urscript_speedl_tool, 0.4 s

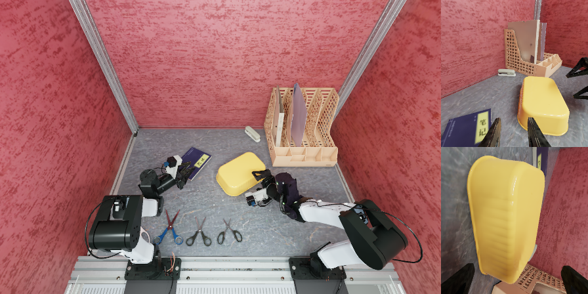R 171 797 451, -50 50 71, -30 -87 40, 92. L -118 709 472, 76 2 65, 65 -2 -76, 31. Camera 892, 1 78 63, 100 -1 0

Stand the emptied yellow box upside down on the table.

speedl(in_tool([0.000, 0.004, -0.004, 0.01, -0.01, 0.00]), a=5) # right
rq_move(0) # right
speedl(in_tool([0.000, 0.000, 0.000, 0.00, 0.00, 0.00]), a=5) # left
rq_move(166) # left
